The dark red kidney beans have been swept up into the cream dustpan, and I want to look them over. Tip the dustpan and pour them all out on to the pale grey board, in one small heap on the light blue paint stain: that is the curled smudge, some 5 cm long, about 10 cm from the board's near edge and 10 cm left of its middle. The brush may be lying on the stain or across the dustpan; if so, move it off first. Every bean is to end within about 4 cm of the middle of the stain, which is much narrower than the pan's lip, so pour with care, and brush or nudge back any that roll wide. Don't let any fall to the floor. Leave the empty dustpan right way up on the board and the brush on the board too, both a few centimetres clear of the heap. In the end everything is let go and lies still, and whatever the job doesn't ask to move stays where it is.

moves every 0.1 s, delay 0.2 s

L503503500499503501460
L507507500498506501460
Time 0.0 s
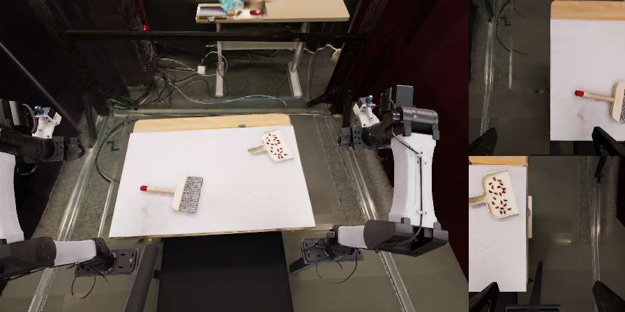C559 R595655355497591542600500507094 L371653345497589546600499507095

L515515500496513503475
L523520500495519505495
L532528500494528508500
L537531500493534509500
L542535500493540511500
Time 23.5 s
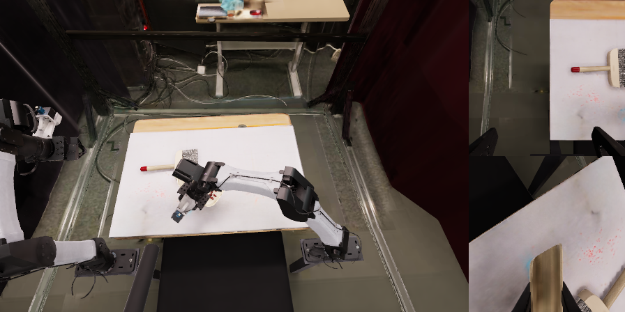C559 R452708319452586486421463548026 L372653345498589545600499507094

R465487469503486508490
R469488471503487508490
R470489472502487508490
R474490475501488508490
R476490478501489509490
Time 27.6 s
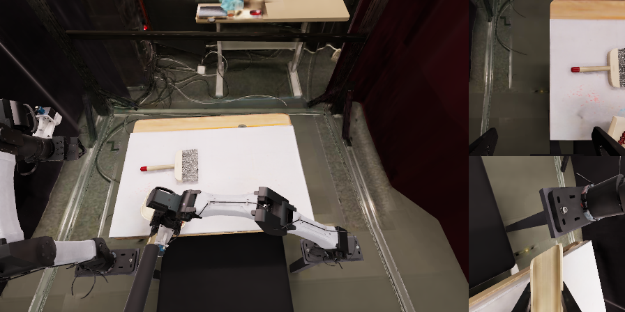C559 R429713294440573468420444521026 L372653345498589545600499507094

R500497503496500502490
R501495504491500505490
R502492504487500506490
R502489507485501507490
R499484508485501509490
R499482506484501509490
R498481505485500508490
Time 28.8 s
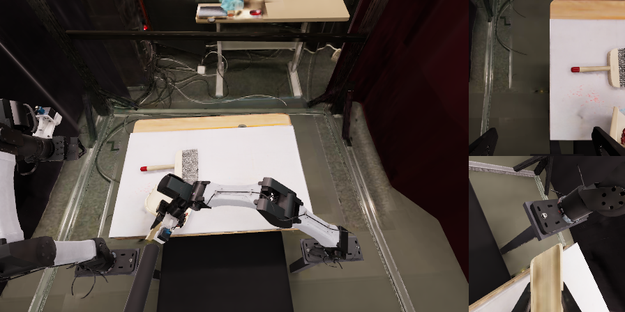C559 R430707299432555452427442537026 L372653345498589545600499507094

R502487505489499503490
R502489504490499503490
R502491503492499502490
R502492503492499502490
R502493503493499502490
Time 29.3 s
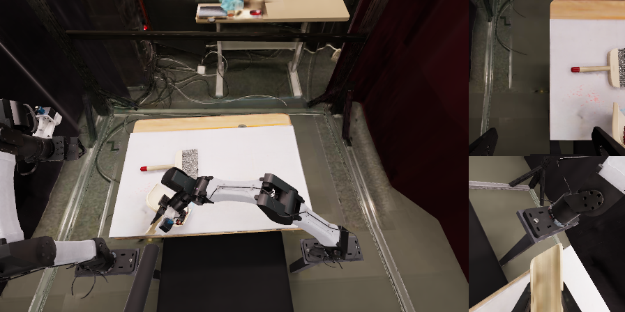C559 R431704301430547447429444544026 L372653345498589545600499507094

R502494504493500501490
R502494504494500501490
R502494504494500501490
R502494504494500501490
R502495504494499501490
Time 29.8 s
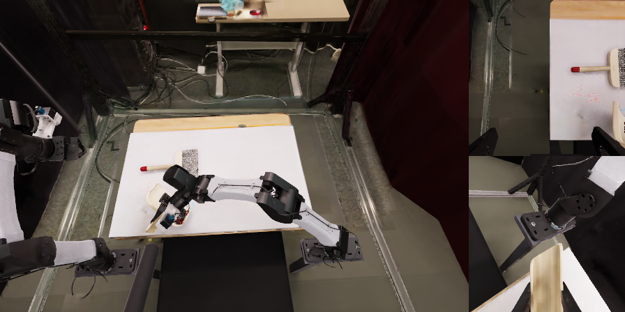C559 R431702302429543444430446547026 L372653345498589545600499507094

R502496505494499501490
R502497505494499501490
R502498505494500501490
R503500505493500501490
R503502506492500500490
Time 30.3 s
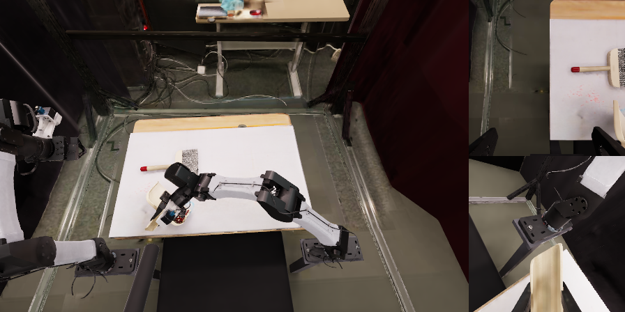C559 R431700303428539442431447550026 L372653345498589545600499507094

R503501507491500500490
R503501508490499500490
R503504508488499500490
R503505508488499500490
R504508508487499500490
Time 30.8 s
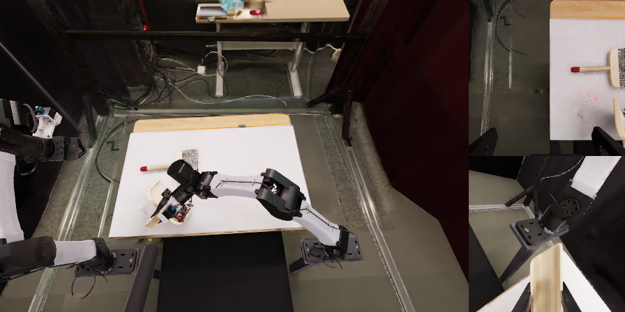C559 R431698305427533440432450554026 L372653345498589545600499507094

R503509507488499499490
R503508506489499499490
R502506505490499500490
R502506505490499500490
R502503505491500500490
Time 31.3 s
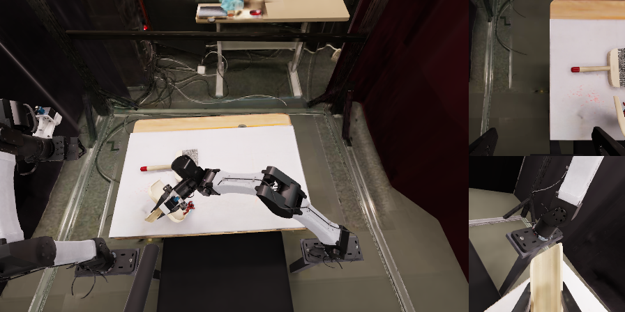C559 R432694308426523436434453559026 L372653345498589545600499507094

R502498505492500500490
R501500504493500500490
R501499502495500500490
R500498499496500499490
R499497496497500498490
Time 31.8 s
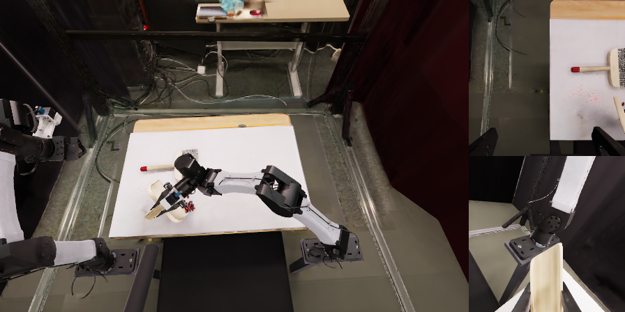C559 R432691308426516435435457563026 L372653345498589545600499507094

R498490492
R497484488
R502487491500500497490
R507493494501500495490
R520504501505501488490
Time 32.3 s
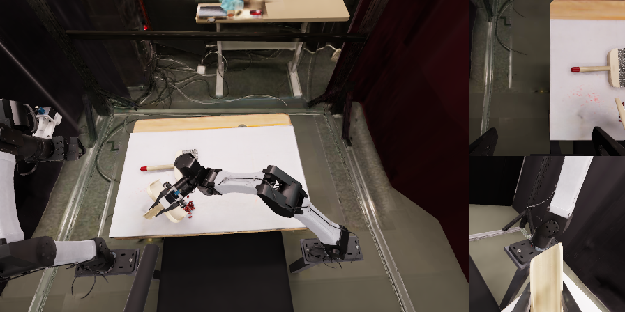C559 R432688307426515434435458563026 L372653345498589545600499507094

R531514506508501482490
R546523508511501475490
R557530514513501471490
R563539516514501468490
R565545514514500466490
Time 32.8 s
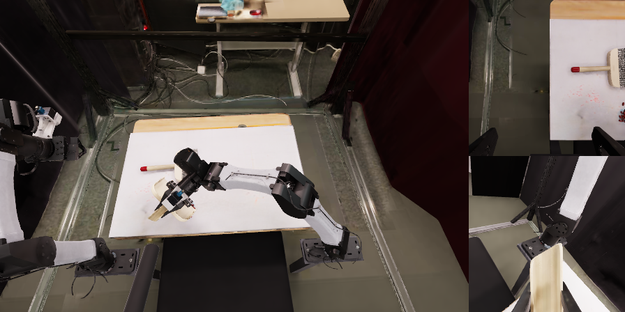C559 R441683306430529435429461559026 L372653345498589545600499507094

R563549510514499467490
R562550508513498468490
R560549509513498470490
R561550509512499471490
R561552509512499471490
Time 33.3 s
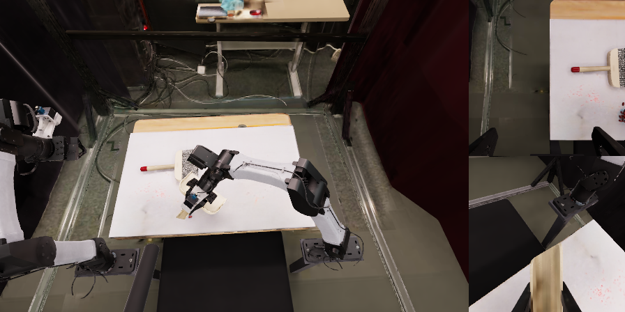C559 R461694311444561444419475554026 L372653345498589545600499507094

R560551509512499472490
R554545509511499474490
R549540509510499477490
R540530508507499481490
R533524506505500485490
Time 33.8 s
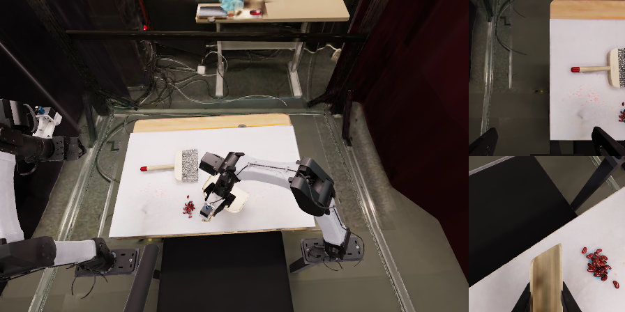C559 R479710314465582455414491550026 L372653345498589545600499507094

R524515504502500489490
R519511501501500491490
R514508500500500493490
R513508499499500493490
R513507499498500493490
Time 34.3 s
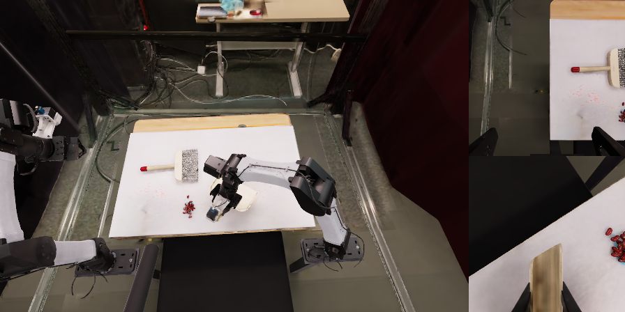C559 R486715316473588461413495549026 L372653345498589545600499507094

R513508498498500493490
R512508498498500494490
R512507499498500494490
R512508498498500494490
R512508498498500493490
R512508498498500493490
R512508498498500493490
R512507498498500494490
R512507498498500494490
R511507499498500494490
R510507499498500495490
R509507499498501495490
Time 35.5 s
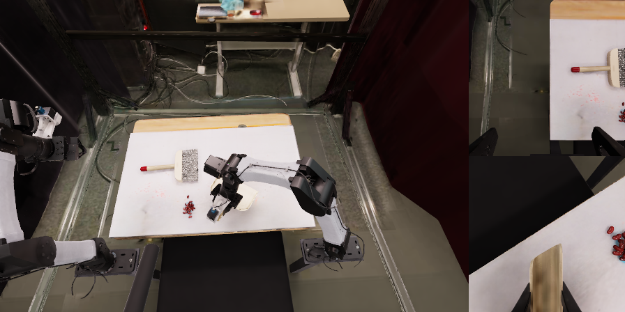C559 R486715316474589461413496549026 L372653345498589545600499507094

R509507499498501495490
R509507499498501495490
R509507499498501495490
R509507499498501495490
R509507499498501495490
R508507499498501495490
R506506498498500496490
R504506498499500497490
R503506498
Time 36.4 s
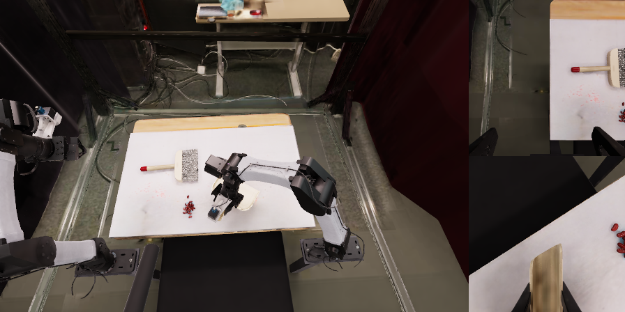C559 R488715317476589461413498549026 L372653345498589545600499507094

R502506499
R502505498
R502509499
R502513498
R502522499
R500530499
R499535500
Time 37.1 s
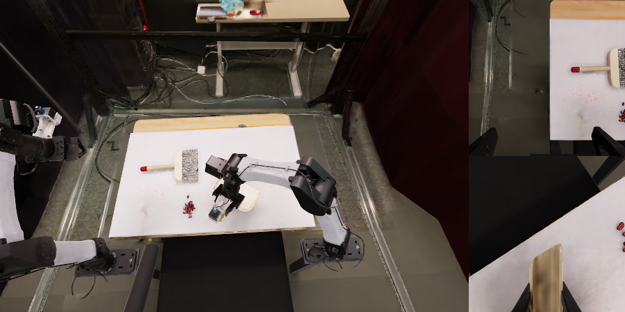C559 R489716316477589461413500549026 L372653345498589545600499507094

R498539501
R498537501
R498533501
R497527501
R498525501
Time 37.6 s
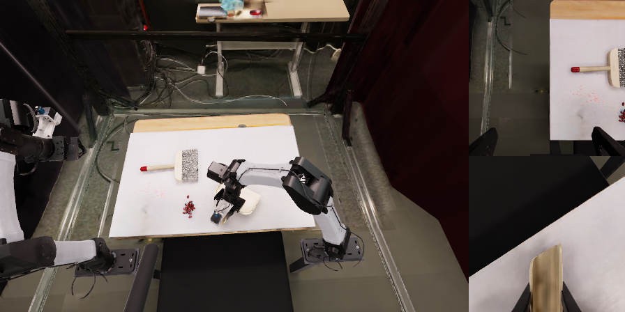C559 R490725316478589460413501549026 L372653345498589545600499507094

R499523500
R500521499
R501519499
R502519499
R502510499499500497535
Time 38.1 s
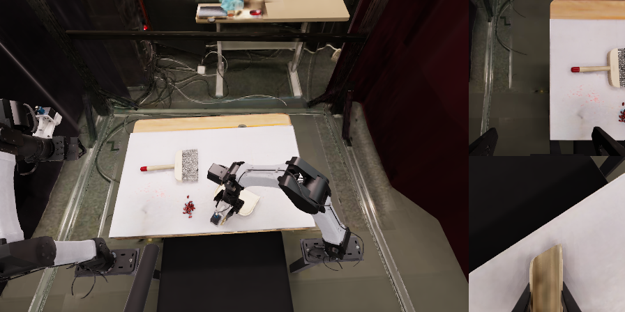C559 R489729316476589461413499549026 L372653345498589545600499507094

R502501499499500497535
R503500498499500497522 L505504500500503500460
R505502497498500496500 L510508500499505501460
R503497499 L522517500496511502460
R502493500 L534522500495517503460
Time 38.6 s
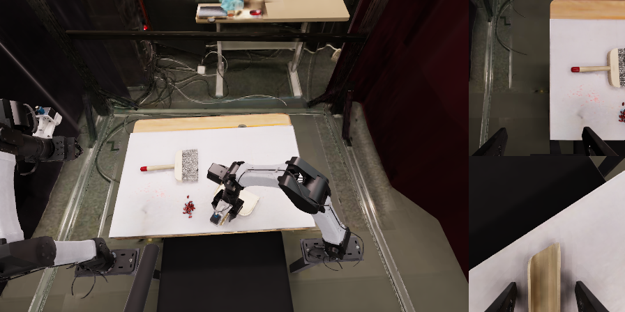C559 R488729317476589461413498550059 L372654345498589545600499507065

R503483503 L547531500494525504460
R502473506 L555538499493530506475
R503461509 L562543500493534507492
R504452510 L564545502493535507500
R512446511501504501500 L564547504493536508500
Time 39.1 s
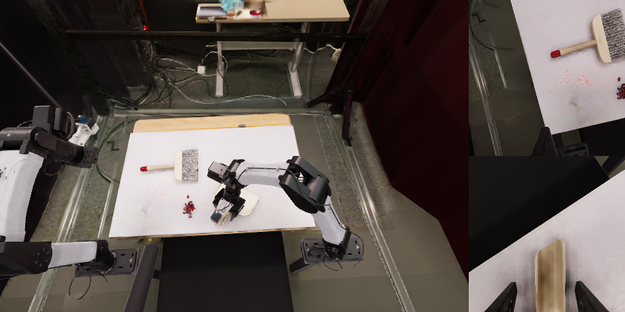C559 R490726317479589460414502550059 L390667344507594533597501477000

R519446511502508500500 L564551506492536508500
R532451511502517498535 L565552506492537509500
R541457511501524496535 L565551505492538509500
R554463513500534494517 L565551504493538509500
R559464517500542493500 L565550504493538509500
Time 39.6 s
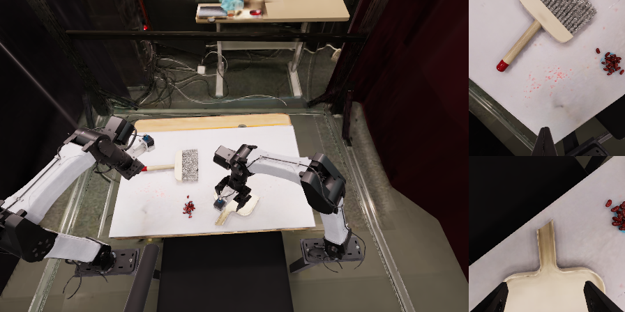C559 R496709323473590465419499559085 L418687344510599514573502432000

R563463519501547493500 L560547505495535507500
R563462521501550494500 L554544507497532506500
R564463520500551494500 L540542505498526504500
R565466520499551495500 L530542503498521504500
R566468519498551495500 L518536503499513502500
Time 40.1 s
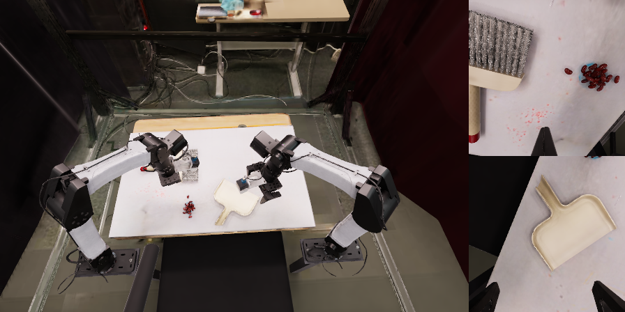C559 R521694331465592485462501592094 L442709344502600500535499406000

R567469517498551496500 L511531503500508501500
R566468516498551497500 L506521502501505500500
R566467516498551498500 L502518499500503501500
R565464517500550499500 L499514496499502501500
R564461519502550500500 L499511494498502502500
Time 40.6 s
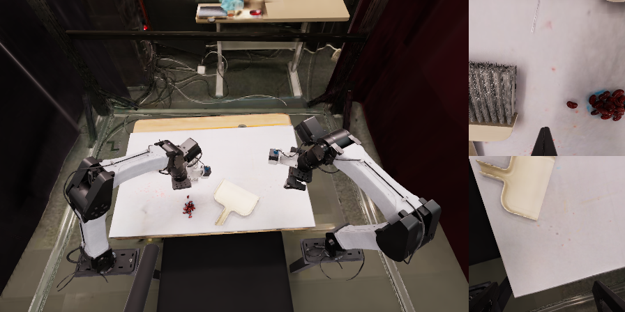C559 R548681340466594509528500596094 L448721346500600500522500402000

R563460518503549501500 L498509493497502502500
R563460518503549502500 L498507493497502502500
R561461518504548502500 L497507493497502502500
R558463517504546502500 L497507493497502502500
R549470516503540502500 L497507493497501502500
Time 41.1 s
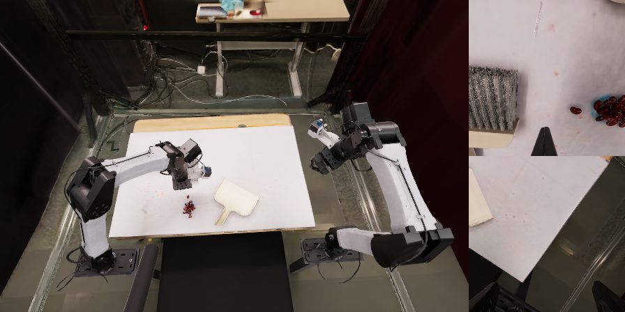C559 R575667349480593530582499558094 L449722347501600501521501402000

R543476515503534503500 L497507492497501503500
R530482511502525502500 L497507492497501503500
R522485508503519501500 L496507492497501503500
R511489506503511500500 L497507492497501503500
R507491505503507500500 L497507492497501503500
